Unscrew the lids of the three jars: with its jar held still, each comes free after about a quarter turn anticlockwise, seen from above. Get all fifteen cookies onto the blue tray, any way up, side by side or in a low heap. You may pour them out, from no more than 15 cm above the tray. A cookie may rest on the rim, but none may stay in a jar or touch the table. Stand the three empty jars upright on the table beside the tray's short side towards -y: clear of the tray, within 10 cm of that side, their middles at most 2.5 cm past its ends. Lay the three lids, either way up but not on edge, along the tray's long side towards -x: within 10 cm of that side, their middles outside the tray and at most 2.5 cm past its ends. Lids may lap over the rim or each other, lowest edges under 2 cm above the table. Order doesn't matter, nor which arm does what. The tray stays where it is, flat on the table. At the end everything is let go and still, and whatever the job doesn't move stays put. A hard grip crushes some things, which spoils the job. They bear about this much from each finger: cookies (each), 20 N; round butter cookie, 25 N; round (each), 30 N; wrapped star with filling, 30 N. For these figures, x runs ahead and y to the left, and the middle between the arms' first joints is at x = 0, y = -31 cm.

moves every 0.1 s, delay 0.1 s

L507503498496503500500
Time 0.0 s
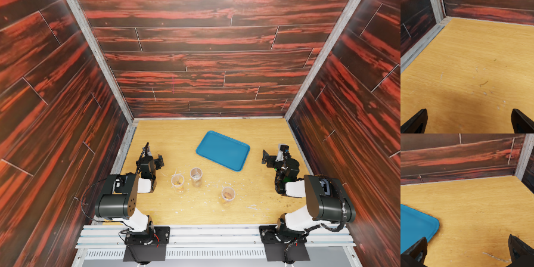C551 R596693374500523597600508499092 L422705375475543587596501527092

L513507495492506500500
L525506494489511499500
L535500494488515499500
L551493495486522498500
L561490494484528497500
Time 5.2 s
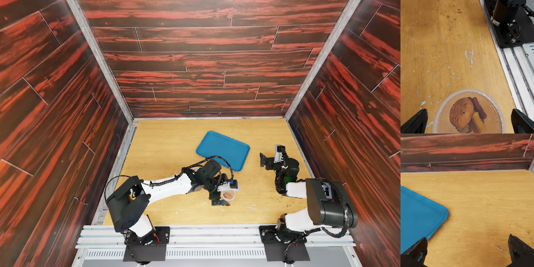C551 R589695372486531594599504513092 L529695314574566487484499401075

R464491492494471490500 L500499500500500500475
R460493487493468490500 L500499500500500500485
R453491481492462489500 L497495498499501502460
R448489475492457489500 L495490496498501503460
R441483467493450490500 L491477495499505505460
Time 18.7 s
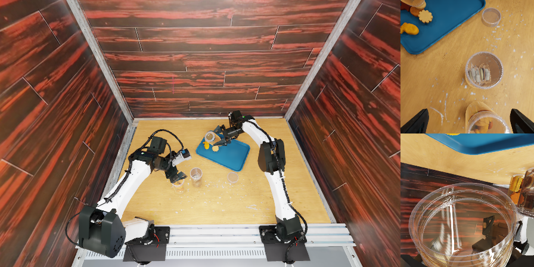C551 R511686389407532480527519406064 L471681341559578522536499407090

R503504503 L465496457507506482500
R503504503 L487506469502504486500
R503504503 L502512480498501490500
R502506502 L512511486495503492500
R501507501 L511505490495502493500
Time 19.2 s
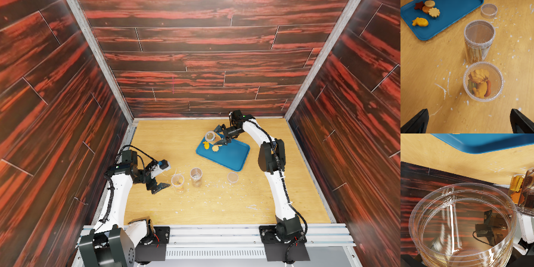C551 R512686390407532481526520406064 L455683332566569530537504407090

R500506500 L510499492496502493500
R500503500 L510499491495502493500
L510499491495502493500
L510499490495502493500
L509500491495502493500
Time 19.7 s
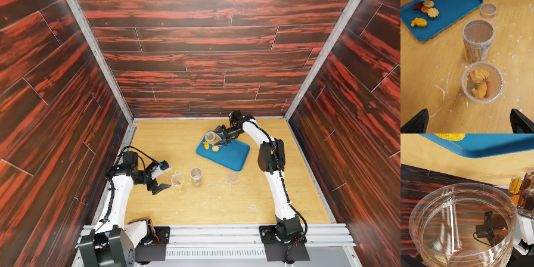C551 R512687390408533481527520406064 L456683332567568530536505407090

L507501492495501495500
L505501494496501497500
L502502496497500498500
L500502498
hold
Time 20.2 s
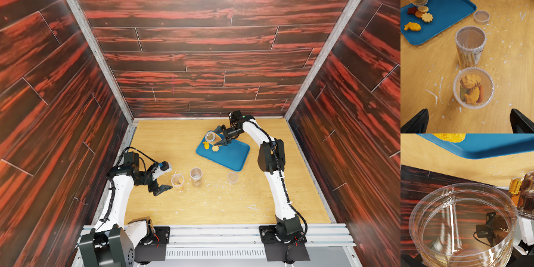C551 R512687390408533481527520406064 L458683330571566526535499406090

hold
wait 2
R502492501504500500490 L502501504501499501500
R504485502509499500490 L504503507501498501500
R520484510532497500490 L511508509502497501500
R536482518555495501490 L516511511503497501500
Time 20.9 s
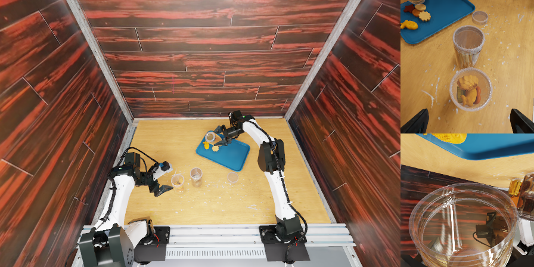C551 R512688390408535482528525407064 L460685330572565524535496407090

R556483521574494499490 L516513512504498502500
R566482525586492497490 L513512515505497503500
R571483526593491493490 L508510516505497503500
R572486527596491490490 L506509514505497503500
R575489524595492486490 L503507514505497503500
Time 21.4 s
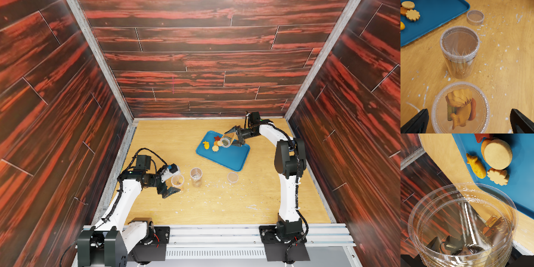C551 R535689393410543506534578448064 L467690329573565522534494406090

R578487524595493483490 L503508512505497503500
R577483523595493478490 L501507511505498503500
R575479520595494473490 L500506510504498503500
R570477516593494467490 L498503510504498503500
R566475513591495463490 L498501508504499503500
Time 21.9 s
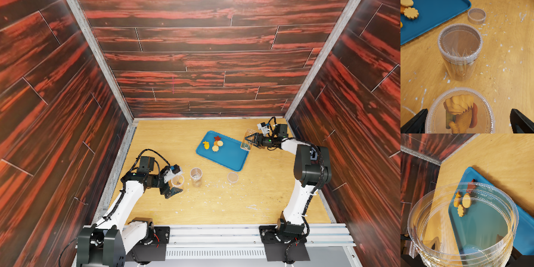C551 R567695395418537544553579532064 L469693330572565523534494406090

R559478510586495460490 L497501507504499503500
R554483506581496458490 L497501507504499503500
R535499503556498470490 L497501507504499503500
R519519501531499483490 L497501507504499503500
R505525500513498494490 L497501507504499503500
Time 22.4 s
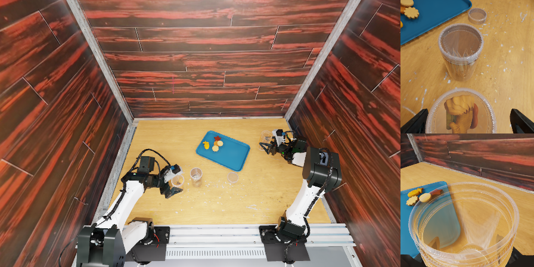C551 R590698395431522569572508569064 L469693330572565523535495406090

R500521499505498498490 L498500506504499502500
R499507500504498499490 L499500505503499502460
R499500501504499499490 L499500503502500501460
R499497501504499500520 L500499502501500500477
R499496500503499500520 L500499501501500500484
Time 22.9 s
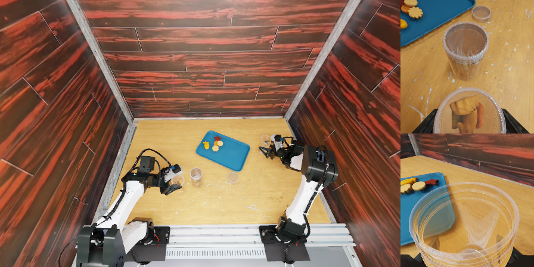C551 R590705394431522569572504570068 L469694332570566525535498406066

R499497500502499500516 L499493497498500500460
R499497500 L498488494496500501460
R502497492501497500500 L497469493497502504460
R506496485499496501500 L496450492498504507490
R514488469498494501500 L496429497507512512490
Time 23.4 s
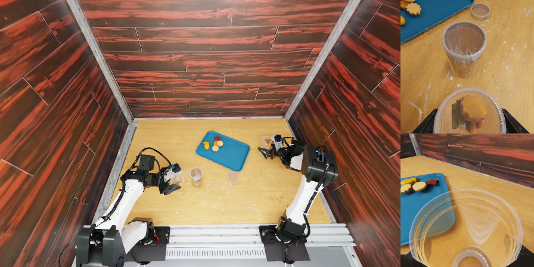C551 R590705394430521569571504571083 L468690331568569523536496407066

R523478457498494501500 L496422497511518516490
R509456451503489498500 L514425497515530512490
R490444449506485496500 L532432498515540508490
R459442454508479494500 L556453497511547499490
R441444461508475493500 L571467497507549493490
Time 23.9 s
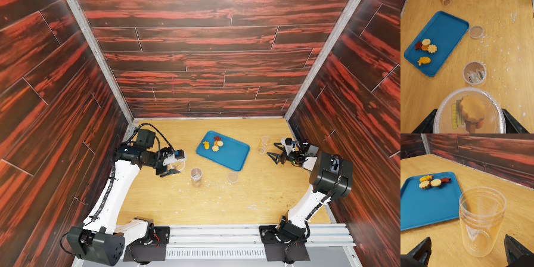C551 R594692378426524562564499577083 L476656338566573517499524403066

R427452462505472493500 L578484491500547490490
R421458460502471494500 L579490487496544490490
R421465455498470496505 L569492487496536491490
R424468452495469496505 L558492487497529492490
R427471451495468494505 L539490489498520493490
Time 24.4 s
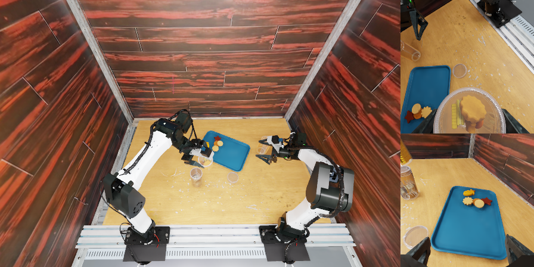C551 R567677367410528535533489594086 L505656338569570482453525415066

R429473449495467492500 L526489491497513493490
R432474447497465491500 L513490492497507495490
R435476448499465490500 L506491493496504496490
R445482455499469492500 L503492493496503496490
R453486460498473493500 L502492494496502496490
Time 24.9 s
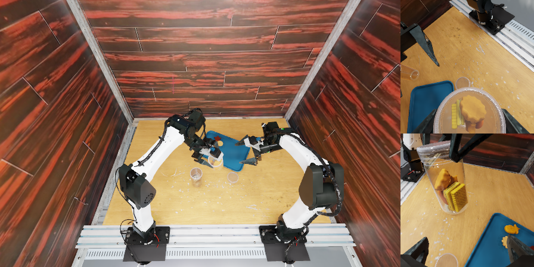C551 R536665351407537492485484598089 L513656337569568474443528422066

R468490474498482495500 L502492494496502497490
R478492484498488497500 L503492494495502497490
R490495491498494498500 L502493495496502497490
R496497495497497499500 L501496496497501498490
R499499496497499499500 L500498497
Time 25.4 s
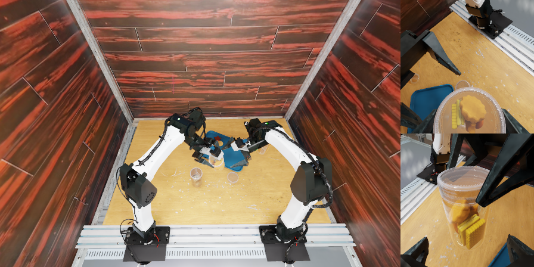C551 R524662344413541474464483592089 L514654336570566471443527423066

R499499496497499499500
R499498497497499499500
R499498497497499499500
R499499497
R499499497
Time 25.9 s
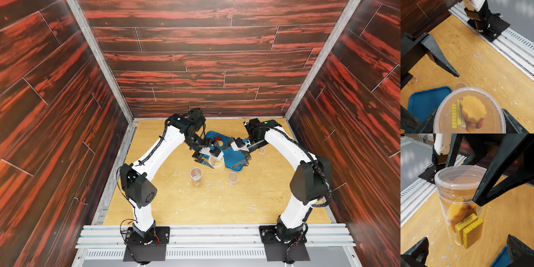C551 R524661344413541472463484592089 L514654336570565470442526422066

R500500498
hold
hold
hold
hold
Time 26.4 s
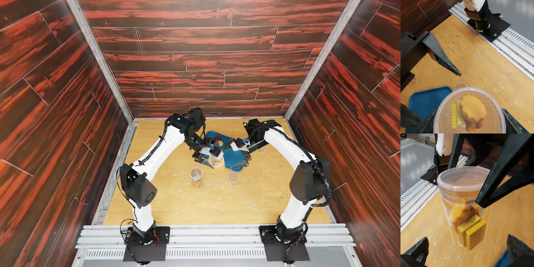C551 R524661343413541471463486592089 L514654336570565470442526423066

R495501503501501500500
R490502504501502500500
R481503502502503501500
R474504499501503501500
R476504494501502501500
R479498494503502502500
R485496494504502502500
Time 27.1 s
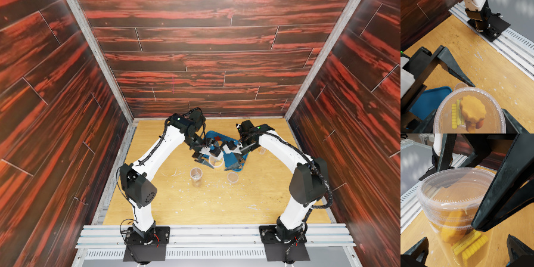C551 R516665341414541470462488592089 L514654336570565470442526423066

R488496494503502502500
R491496495503501501500
R494496497503501501500
R497495498503501502500
R499495498503501502500
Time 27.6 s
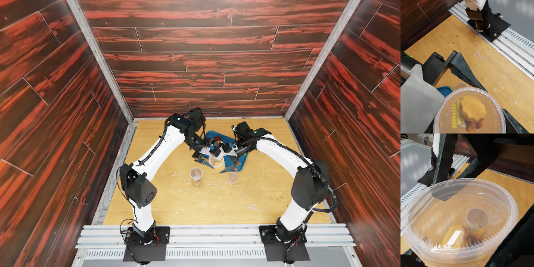C551 R512666339414542470462489592089 L514654336570565470442526423066

R500495497503501502460
R501494497503501502460
R501494497503501502478
R500493498504500502485
R500493498504500502485
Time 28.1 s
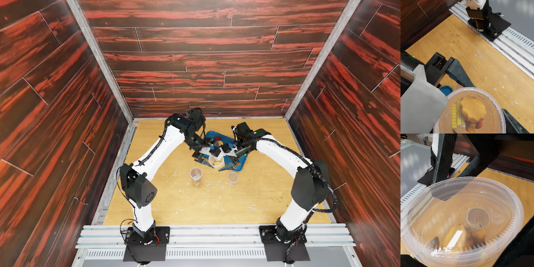C551 R512666339414542470463490592065 L514654336570565470442526423066

R500493498504500502485
R500493498503500502490 L500501499499496499490
R499494499502499502490 L500501500498493498490
R499494500502499503490 L500501501496483496490
R498493500502499503490 L500500502494474495490
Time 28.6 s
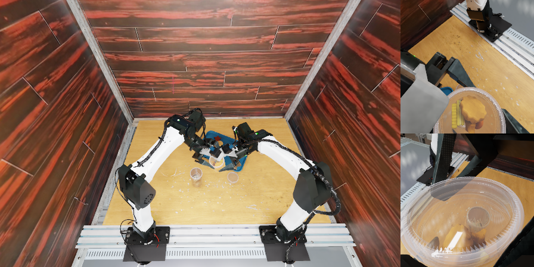C551 R513666339415543472464489592065 L514654335572563473446528421066

R498493500502499503490 L501499504492463492490
R499492501501500503490 L502497508491455490490
R500493502501500503490 L503494517489445488490
R501493504501501503490 L503492523488438485490
R501495504 L498493528486432483490
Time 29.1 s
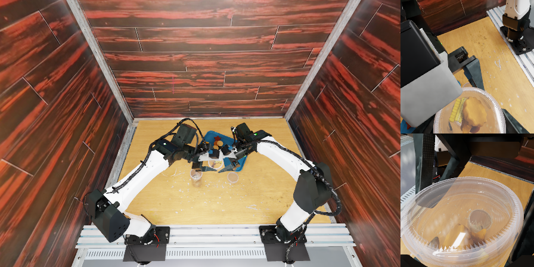C551 R511666337415543470461487591065 L514653334584554504487527405066

R501497504 L493495531486427481490
R500499502 L485498530486425479490
L477501529488423479490
R498501499 L475504522489427480490
R499502499 L473507516491432483490
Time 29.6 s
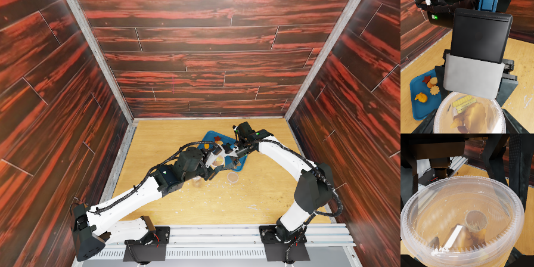C551 R512664339413541472463485592065 L514651337564543563568507427066

R500503499 L477507511493443487490
R500503500 L481507506494454492490
R500502499 L487505503496469496490
R500502499 L493506501497482499490
R500502499 L497503498499496503490
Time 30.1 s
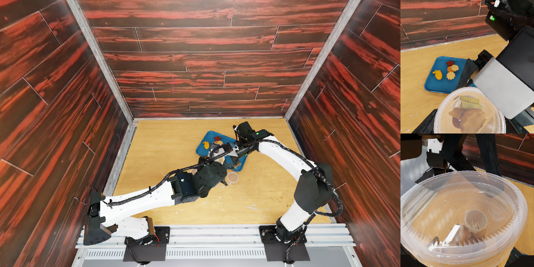C551 R512664339413541472464486592065 L513650338536542583593493464066

R500502499 L501500495500506505490
R500502499 L503496493502517507490
R500502499 L504491490504526508490
R499502500 L502490488505530507490
R500502501 L500490487506531505490
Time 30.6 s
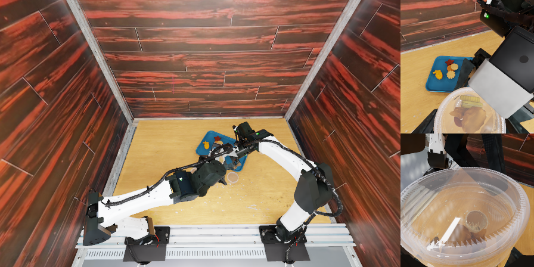C551 R512664338413541471463485592065 L513649337542545579589498454066

R501502502 L494495491505522503490
R501502503 L488500496504514503490
R501502502 L490502499503507502490
R501502502 L494502502502503501490
R501503501 L497502502
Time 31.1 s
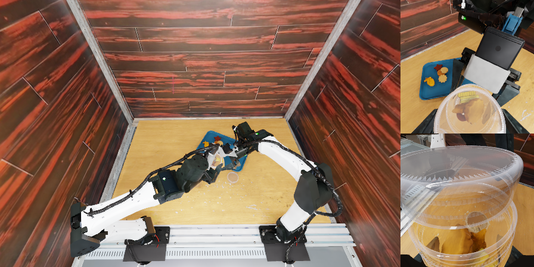C551 R512664338413541471463485592065 L511647334558544568576502435066

R500503501 L496502503
R500502500 L495502504
R500502500 L495501504502498500490
L495501504502498500490
L496500503
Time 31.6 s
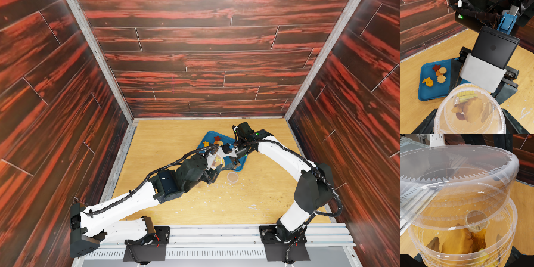C551 R512664338414542472463485592065 L511647334559544568575502434066

L497500502
L498500502
hold
hold
hold
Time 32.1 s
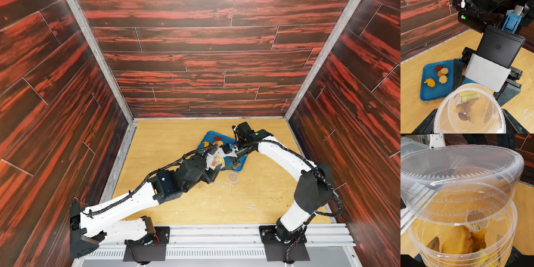C551 R512664338414542472463485592065 L510647334558543569576503435066

R508500500497500499490 L493500495500501501490
R516500500495500498490 L487501491499503502490
R523507514480511489490 L482513501496509504490
R527515525465522480490 L481524513494514505490
R524528536453534473490 L482540533493515507490
R521538542447542468490 L488549542493516507490
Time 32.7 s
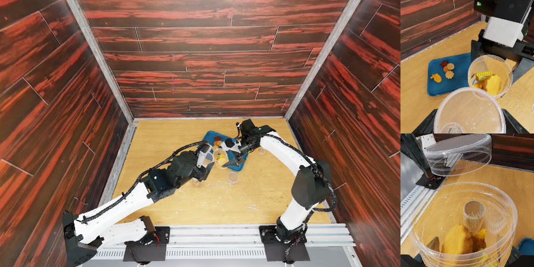C551 R518666346414546476479510597065 L499654341556550567575505434066

R520545544445546466490 L493553549494516505490
R521548548446548466490 L496552553495515503490
R521549549447551468490 L496548552497516499490
R521549548448553470490 L496545551499518496490
R516550543451552473490 L496550547502518495490
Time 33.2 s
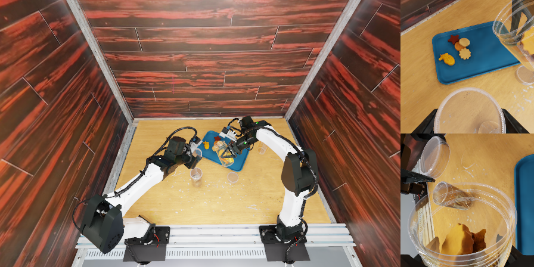C551 R524683363424563484542566563065 L488681364554565554570502429066

R510552541453551475490 L498557544505518496490
R500542530454541487490 L503563532507517497490
R491531520456534499490 L506565525508514498490
R492519511463526505490 L508553514506510498490
R494510507469521506490 L509542509505507497490
